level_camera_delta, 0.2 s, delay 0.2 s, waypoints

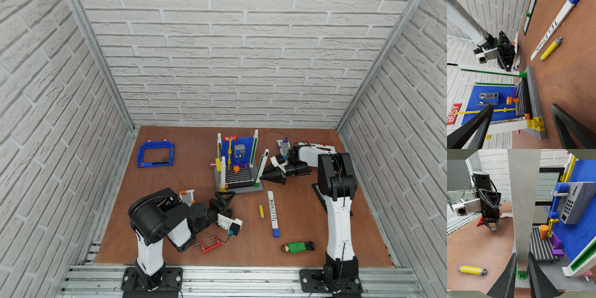R 170 805 496, -98 14 -16, -16 0 99, 16. L 39 817 376, 76 23 61, -4 95 -31, 88. Camera 897, 1 78 62, 100 -1 0

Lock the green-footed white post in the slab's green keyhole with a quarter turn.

R501509498502498496484 L500500500500499500499
